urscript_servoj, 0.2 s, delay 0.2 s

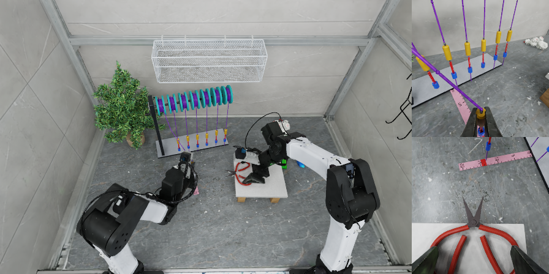R joints 18 110 81 -46 -36 -66, 356 -84 104, 1 62 -78, 100 -2 0, 84. L joints -29 97 28 53 -8 -2, 383 118 114, 90 -34 -28, -35 -93 1, 11. Camera -120 71 895, 64 -1 -77, -1 -100 0
servoj([0.3159, 1.9239, 1.4167, -0.8114, -0.6253, -1.1562]) # right
rq_move(29) # right
servoj([-0.5075, 1.6912, 0.4810, 0.9305, -0.1383, -0.0422]) # left
rq_move(226) # left

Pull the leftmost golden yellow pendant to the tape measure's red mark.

rq_move(28) # right
servoj([-0.5138, 1.7369, 0.4401, 1.0373, -0.1539, -0.0414]) # left
rq_move(236) # left
